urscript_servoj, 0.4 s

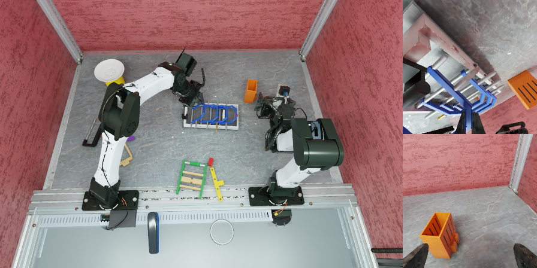R joints -2 88 14 65 2 5, 377 -326 125, 98 -8 -17, -9 -99 -7, 99. L joints -33 128 105 -46 26 -87, 386 -39 75, 2 -53 -84, 75 -55 36, 6. Camera -195 -17 917, 46 -2 -89, -3 -100 0
servoj([-0.0407, 1.5438, 0.2502, 1.1353, 0.0335, 0.0853]) # right
rq_move(1) # right
servoj([-0.5847, 2.2307, 1.8268, -0.7985, 0.4506, -1.5249]) # left
rq_move(239) # left

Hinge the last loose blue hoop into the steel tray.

servoj([-0.5845, 2.2333, 1.8373, -0.8038, 0.4559, -1.5211]) # left
rq_move(255) # left
